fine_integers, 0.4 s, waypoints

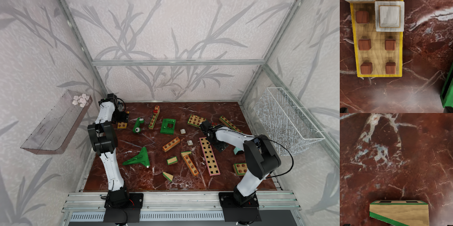R 317 -265 61, 27 -50 -82, -87 -50 1, 84. L 468 401 90, 17 -1 -98, 4 -100 2, 82. Camera -116 56 886, 64 0 -77, -1 -100 -1
31733,-26534,6133,23692,-13688,7317,8382,46846,40123,8995,31147,686,2727,8232

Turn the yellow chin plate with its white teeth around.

31736,-26519,6199,23766,-13520,7270,8340,48342,41963,6053,31401,383,2670,8344
